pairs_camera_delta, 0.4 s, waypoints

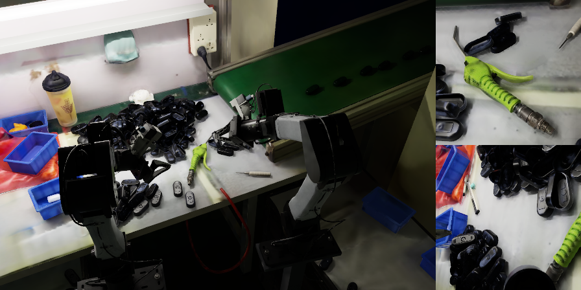R 3 -25 1203, -85 14 51, 52 33 79, 1. L -165 35 1178, 73 -5 68, 56 62 -55, 83. Camera 935, 0 -75 -66

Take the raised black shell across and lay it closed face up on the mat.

R: position x=-35 y=+9 z=-31 rotation rx=-15.4 ry=-16.4 rz=+8.0 grip=-1 | L: position x=-4 y=-20 z=-36 rotation rx=+6.2 ry=+15.3 rz=-10.9 grip=+1
